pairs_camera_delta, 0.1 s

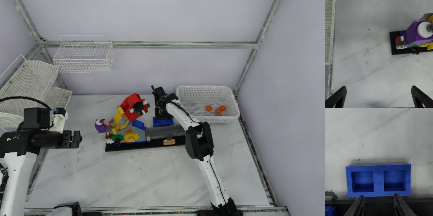R 6 56 1041, -5 35 93, 99 -7 8, 43. L -379 125 706, -1 16 99, 100 0 1, 93. Camera 891, 1 -65 -76

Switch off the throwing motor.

R: position x=+0 y=+6 z=+14 grip=-1 | L: position x=+0 y=+0 z=+0 rotation rx=+0.0 ry=+0.0 rz=+0.1 grip=+1
